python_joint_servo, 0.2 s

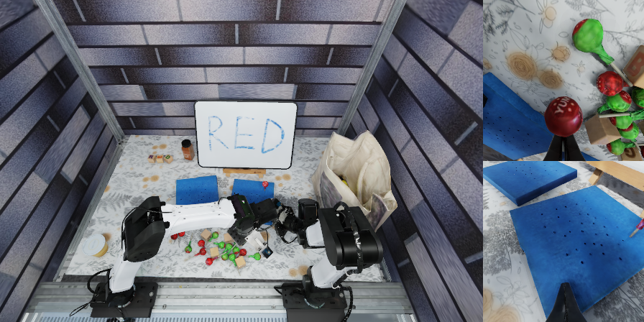R joints 3 90 12 36 -42 -32, 272 -179 31, 52 69 -51, 81 -59 2, 0. L joints -68 121 96 -57 -10 70, 190 -88 64, 20 -5 -98, -65 74 -17, 4. Camera -142 -76 873, 64 0 -77, 0 -100 0
right.servo_j([0.048, 1.565, 0.206, 0.632, -0.729, -0.562])
right.gripper.move(0.000)
left.servo_j([-1.192, 2.115, 1.674, -1.003, -0.176, 1.226])
left.gripper.move(0.004)

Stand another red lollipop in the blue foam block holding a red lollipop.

right.servo_j([0.049, 1.568, 0.198, 0.590, -0.693, -0.560])
left.servo_j([-1.153, 1.950, 1.553, -0.857, -0.090, 1.079])
left.gripper.move(0.000)
